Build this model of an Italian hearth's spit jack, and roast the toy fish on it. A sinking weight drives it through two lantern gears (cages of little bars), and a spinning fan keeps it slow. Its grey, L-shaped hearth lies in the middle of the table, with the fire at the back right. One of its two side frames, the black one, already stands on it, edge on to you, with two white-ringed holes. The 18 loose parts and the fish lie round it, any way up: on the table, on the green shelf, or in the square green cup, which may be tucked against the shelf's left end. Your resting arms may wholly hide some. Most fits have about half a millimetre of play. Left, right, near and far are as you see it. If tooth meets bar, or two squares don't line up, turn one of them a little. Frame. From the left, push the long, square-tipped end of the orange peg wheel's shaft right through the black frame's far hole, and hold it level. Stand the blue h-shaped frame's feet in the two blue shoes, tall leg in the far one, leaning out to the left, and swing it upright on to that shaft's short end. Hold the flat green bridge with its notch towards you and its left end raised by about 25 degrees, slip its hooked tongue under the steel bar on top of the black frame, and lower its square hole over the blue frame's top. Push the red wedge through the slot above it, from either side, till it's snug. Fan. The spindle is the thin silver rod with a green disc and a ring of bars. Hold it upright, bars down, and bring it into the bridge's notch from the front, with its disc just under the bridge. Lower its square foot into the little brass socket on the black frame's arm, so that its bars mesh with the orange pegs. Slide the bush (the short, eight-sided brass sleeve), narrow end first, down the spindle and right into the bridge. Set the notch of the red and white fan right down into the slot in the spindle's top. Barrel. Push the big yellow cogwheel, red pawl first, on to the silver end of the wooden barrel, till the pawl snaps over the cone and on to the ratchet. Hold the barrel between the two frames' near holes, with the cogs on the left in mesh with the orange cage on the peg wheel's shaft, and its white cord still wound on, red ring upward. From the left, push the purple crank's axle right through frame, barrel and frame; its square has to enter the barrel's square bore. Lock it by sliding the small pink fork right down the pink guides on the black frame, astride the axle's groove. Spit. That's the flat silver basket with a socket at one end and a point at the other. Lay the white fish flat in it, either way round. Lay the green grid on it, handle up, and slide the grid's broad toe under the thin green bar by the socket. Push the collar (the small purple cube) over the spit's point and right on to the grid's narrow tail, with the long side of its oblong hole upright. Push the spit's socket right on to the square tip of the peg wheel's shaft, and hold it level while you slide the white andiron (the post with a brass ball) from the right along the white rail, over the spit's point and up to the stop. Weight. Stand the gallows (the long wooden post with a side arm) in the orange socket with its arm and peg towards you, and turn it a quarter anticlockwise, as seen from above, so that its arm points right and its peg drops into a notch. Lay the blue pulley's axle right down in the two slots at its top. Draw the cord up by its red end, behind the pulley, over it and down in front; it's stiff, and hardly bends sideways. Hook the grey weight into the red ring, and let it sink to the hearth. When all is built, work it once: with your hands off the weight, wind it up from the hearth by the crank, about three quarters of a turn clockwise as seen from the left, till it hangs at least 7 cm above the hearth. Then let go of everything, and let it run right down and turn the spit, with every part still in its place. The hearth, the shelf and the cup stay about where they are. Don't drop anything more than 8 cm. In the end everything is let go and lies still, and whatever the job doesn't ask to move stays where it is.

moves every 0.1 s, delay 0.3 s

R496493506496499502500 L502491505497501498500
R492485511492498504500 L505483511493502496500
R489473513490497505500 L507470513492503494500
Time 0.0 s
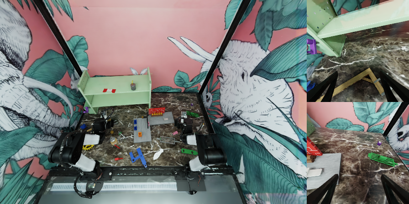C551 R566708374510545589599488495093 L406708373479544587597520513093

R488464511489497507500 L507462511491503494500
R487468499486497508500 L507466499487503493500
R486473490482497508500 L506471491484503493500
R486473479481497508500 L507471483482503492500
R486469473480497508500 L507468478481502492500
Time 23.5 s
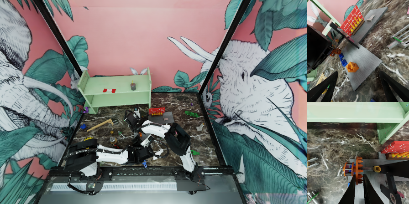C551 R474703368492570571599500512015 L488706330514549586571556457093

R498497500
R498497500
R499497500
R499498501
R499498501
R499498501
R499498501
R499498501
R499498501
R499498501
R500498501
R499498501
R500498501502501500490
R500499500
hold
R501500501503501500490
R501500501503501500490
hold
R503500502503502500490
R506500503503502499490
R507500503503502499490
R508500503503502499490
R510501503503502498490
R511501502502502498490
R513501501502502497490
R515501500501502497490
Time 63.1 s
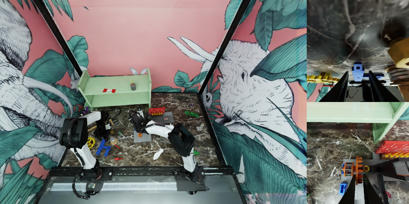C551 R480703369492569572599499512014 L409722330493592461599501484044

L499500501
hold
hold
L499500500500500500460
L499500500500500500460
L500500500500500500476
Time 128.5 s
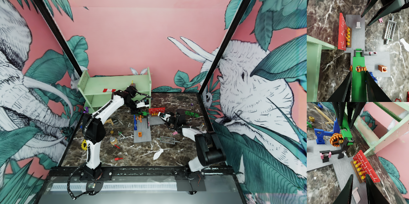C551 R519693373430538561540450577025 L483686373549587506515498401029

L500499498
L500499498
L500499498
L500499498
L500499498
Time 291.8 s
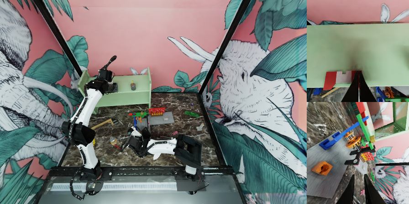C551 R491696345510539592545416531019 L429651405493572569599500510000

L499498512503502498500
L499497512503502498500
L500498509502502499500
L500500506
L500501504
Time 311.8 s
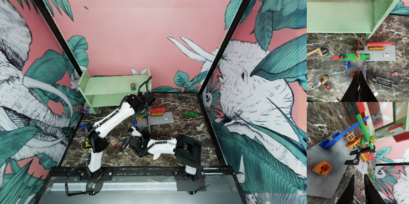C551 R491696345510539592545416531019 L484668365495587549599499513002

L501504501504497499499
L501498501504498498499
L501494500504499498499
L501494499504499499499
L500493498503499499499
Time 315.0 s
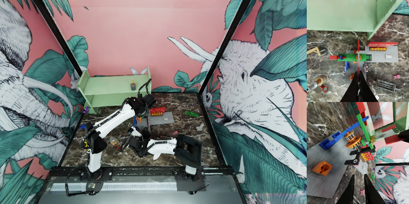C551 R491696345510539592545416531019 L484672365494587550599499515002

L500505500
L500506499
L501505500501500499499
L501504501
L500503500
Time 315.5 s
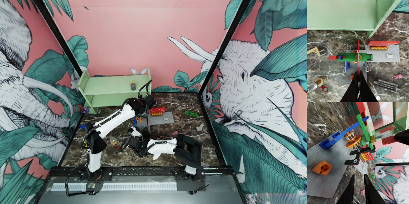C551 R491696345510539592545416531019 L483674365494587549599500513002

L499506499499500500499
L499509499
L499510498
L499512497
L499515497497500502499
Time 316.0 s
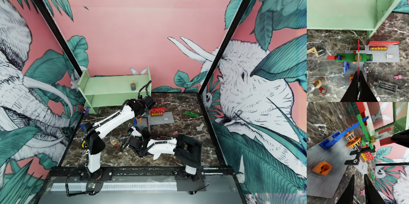C551 R491696345510539592545416531019 L484675365495586550599498513002

L499516497496500502499
L499518495495501503499
L499521493493501504499
L499523493493501504499
L499523493493501504499
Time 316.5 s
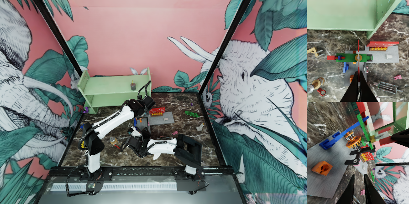C551 R491696345510539592545416531019 L484675365496586551599497513002

L499522493493501504499
L500500500500500500499
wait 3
L499502502500502501499
L498502504499503501499
L498503506499504501499
L497504507499505502499
L500504503499503502499
L501504500
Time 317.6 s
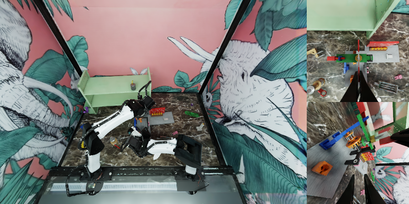C551 R491696345510539592545416531019 L483676366496586551599498511002

L502505498499499501499
L502506496498498501499
L503507494497497501499
L503507491496496501499
L503508490496495502499
L504509489495495502499
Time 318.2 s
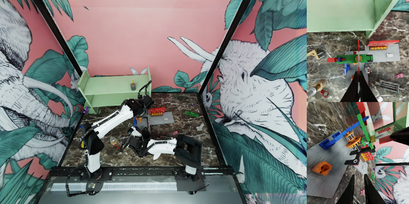C551 R491696345510539592545416531019 L483676366497586551600498509002

L504511489495495503499
L503511492496496503499
L501511496497497503499
L499510500498499503499
L499509502499500503499
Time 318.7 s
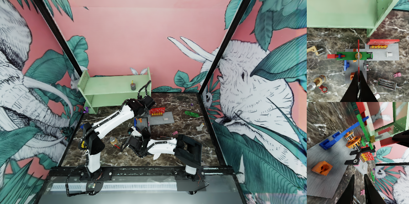C551 R491696345510539592545416531019 L484675364496588548599497513002

L498509504500501503499
L498508505500503503499
L499511505500502503499
L499513503
L499515500
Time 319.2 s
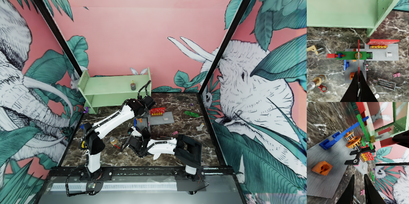C551 R491696345510539592545416531019 L484675364496587549599497513002

L499517499497501503499
L499520498496501503499
L498522497494501504499
L498523496494500504499
L498523496494500504499
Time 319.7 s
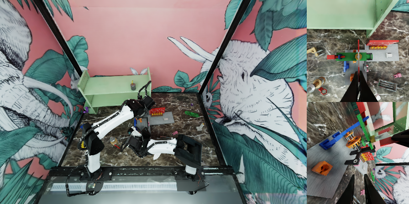C551 R491696345510539592545416531019 L484675365497587550599497512002

L498523496494500504499
L498520498495500504499
L498517499496500503499
L499515501497500503499
L499512502498499502499
L500510503499499502499
L500507504501499501499
L500507504
L500507504
L500507504
L500507504
L500508504
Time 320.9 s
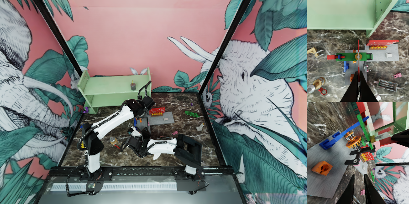C551 R491696345510539592545416531019 L484675365497586550599497511002

L500507504
L500507504
L500507504
L500507504
L501502502
L502498500499500501499
L502493499
L502489498499501500499
L501488501
L499490504499501501499
L500493503
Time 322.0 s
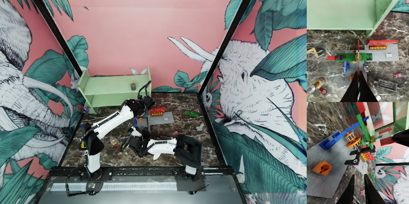C551 R491696345510539592545416531019 L484674365497586550599497511002

L500498502
L500502499497501502499
L501503498497501502499
L501502498
L501502498
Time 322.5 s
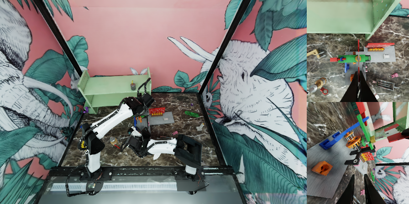C551 R491696345510539592545416531019 L483671366498586551599496511002

L501501498
hold
hold
hold
hold
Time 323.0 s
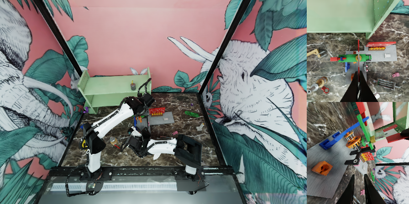C551 R491696345510539592545416531019 L483671366497587550599498511002

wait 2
L502501500501500501499
L504502499501501502499
L503503499501501503499
L502503499501501504499
L501501499502500504499
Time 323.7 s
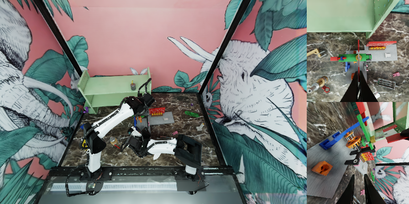C551 R491696345510539592545416531019 L483671366496587549599498511002

L500499500502500503499
L498498501502499502499
L498498501
L498498501
L498498501
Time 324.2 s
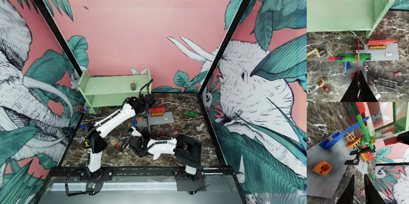C551 R491696345510539592545416531019 L485673365495587548600500509002

L499499500
L500501500
L500504500
L500507499499500500499
L500510499
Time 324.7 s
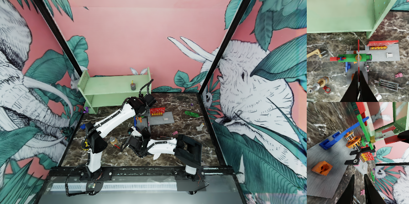C551 R491696345510539592545416531019 L484672366494587550600502510002

L500513498
L500511499
L501509499499500499499
L501507499
L501507498
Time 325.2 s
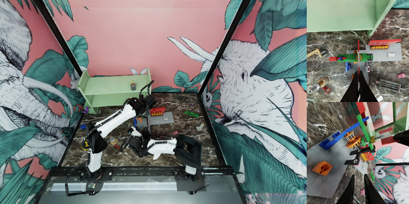C551 R491696345510539592545416531019 L484675365492587549599503510002

L500509497499501499499
L500509496498501499499
L499509494497501499499
L499512493495501500499
L498514491494501500499
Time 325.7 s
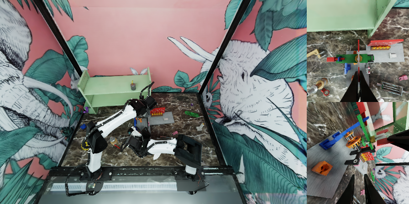C551 R491696345510539592545416531019 L484677366492586550599504510002

L498516490493501501499
L498516490493501501499
L500500500500500500499
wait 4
L500501500500500500517
L500501500500500500517
L500500500500500500513
hold
hold
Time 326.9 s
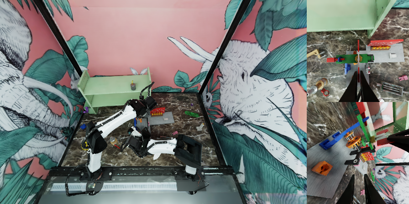C551 R491696345510539592545416531019 L484677366492586550599504510017

hold
L500489494
L501478487
L501466482501499499500
L499461479
L481472489498491499500
L464484500496485498500
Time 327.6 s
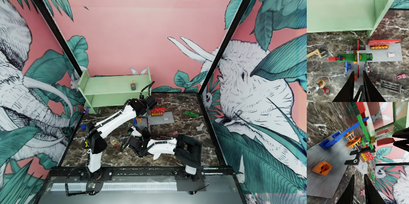C551 R491696345510539592545416531019 L485673364493586551600503509018

L459497505494484499500
L453501509494482498500
L454501508494482496500
L460500505495484495500
L458500502495484493500
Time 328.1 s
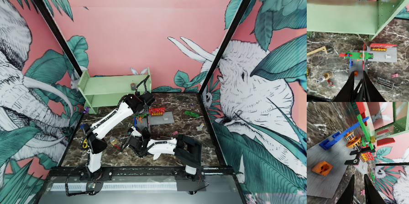C551 R491696345510539592545416531019 L479664364489586550598500520018

L457500501495483492500
L461499499496484492500
L461500500496483492500
L461503498496483492500
L464503497496485492500
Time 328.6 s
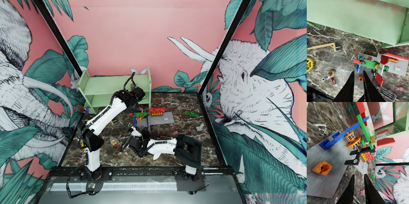C551 R491696345510539592545416531019 L462667369481589542591500542018

L462504496496484492500
L462503495497483491500
L466503495498485491500
L465504494498484491500
L465505493499483491500
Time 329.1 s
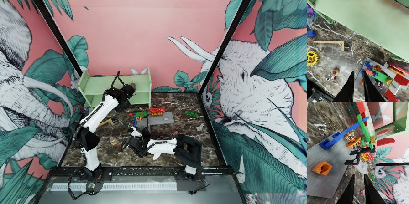C551 R491696345510539592545416531019 L446670371477592533580498561018

L469504492499484491500
L468505490499483491500
L467506490499482491500
L471505489499485492500
L470507487499484491500
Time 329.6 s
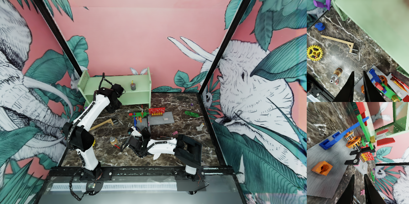C551 R491696345510539592545416531019 L430674370476594524564497577018

L469508486499483491500
L474506486500484491500
L472507485500483491500
L472509483500482491500
L477508483500484492500
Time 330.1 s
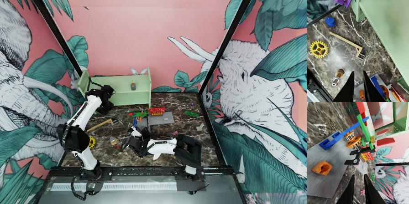C551 R491696345510539592545416531019 L415678367476596516546497589018

L476509482500483492500
L476510480501482491500
L480508482501485492500
L478509479501483492500
L479511479501482491500
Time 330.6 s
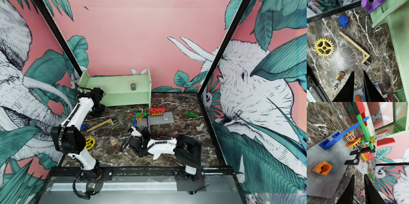C551 R491696345510539592545416531019 L403683362479597509525497597018

L484510480501485492500
L482512478501482492500
L482513477501481491500
L488511479501484492500
L485513477502483492500
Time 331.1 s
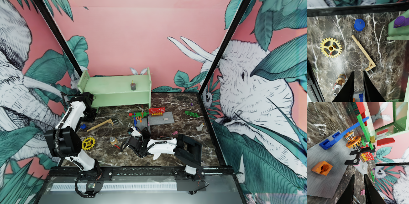C551 R491696345510539592545416531019 L392689354483599503503497600018

L487516475502482492500
L491513479502485492500
L490515478502483492505
L492516479503483492505
L494517478502484492500
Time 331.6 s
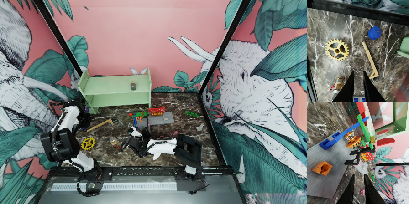C551 R491696345510539592545416531019 L384695345489599499481499598018

L496516482502486493500
L500515489503490495500
L503514490503492495500
L503512491503493495500
L503508493503493496500
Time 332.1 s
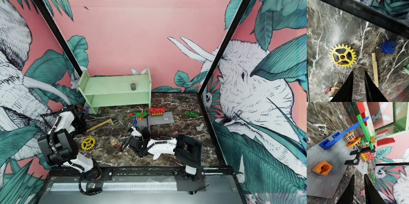C551 R491696345510539592545416531019 L378703337494600496463501593022

L503507494503494496500
L504506494503495496500
L504507493502495496500
L504507492502495496500
L505505493502495496500
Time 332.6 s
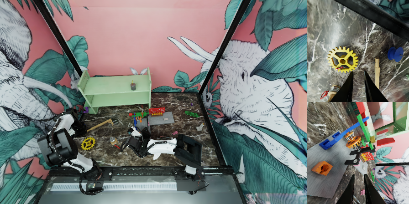C551 R491696345510539592545416531019 L377708335496600497457501590022

L506503494502496496500
L506500495502497496500
L506499496502498496500
L507499495501498496500
L507499495501498496500
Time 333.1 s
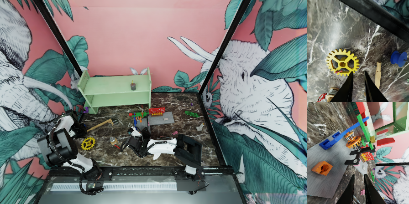C551 R491696345510539592545416531019 L376710334496600497454501589022

L506499495501498496500
L505500496500499497500
L504500497
L503500497
L502500497
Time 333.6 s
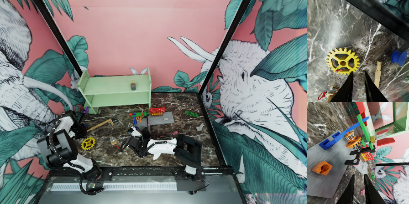C551 R491696345510539592545416531019 L377710334498600499453500588022

L501500498
hold
hold
hold
hold
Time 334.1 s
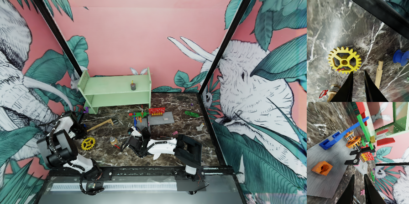C551 R491696345510539592545416531019 L378710333500600499452501588022

L500510500
L500518499
L500523500499501501500
L497518504
L495516507
L495516506
L496517504
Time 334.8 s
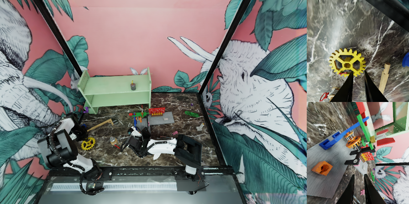C551 R491696345510539592545416531019 L379714331501600497452503588022

L496516504
L495515504
L495514505
L496514504
L497512503
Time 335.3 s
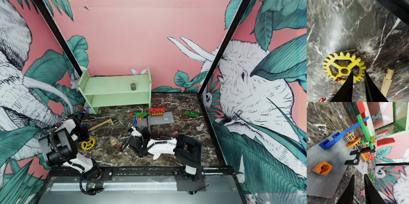C551 R491696345510539592545416531019 L379718331501600497452503588022

L497509502
L497507502
L497506502
L497506502
L497506502
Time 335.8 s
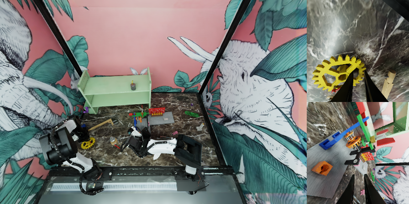C551 R491696345510539592545416531019 L379720332501600498452502588022

L497505501
L498503501
hold
hold
L498501500500500501478
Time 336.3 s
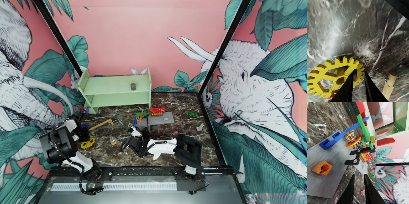C551 R491696345510539592545416531019 L378722332500600498452502588022

L498501500500500501478
L500501498499500500491
L501503498499500500493
L501503498499500500494
L501503498499500500494
